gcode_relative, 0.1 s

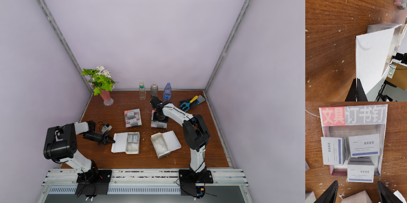R 355 -104 90, 22 0 -98, -12 -99 -3, 64. L 206 231 48, -1 -77 -64, 1 -64 77, 1. Camera -120 -47 889, 64 0 -77, 0 -100 0

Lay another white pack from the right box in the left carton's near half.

T1 G91 G1 X0.3 Y0.1 Z-2.3 A0.0 B0.2 C0.0 S64.1
T2 G91 G1 X0.0 Y0.0 Z0.0 A0.0 B0.0 C0.0 S0.0
